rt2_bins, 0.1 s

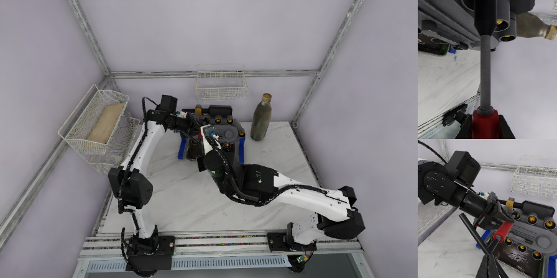R 240 68 428, 91 35 -21, 36 -93 1, 0. L 408 75 319, 21 -83 -52, 30 -45 84, 24. Camera -118 58 881, 64 -1 -77, -2 -100 0

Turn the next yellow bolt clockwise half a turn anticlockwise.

0 128 128 128 128 128 128 255 129 128 128 128 128 128 255
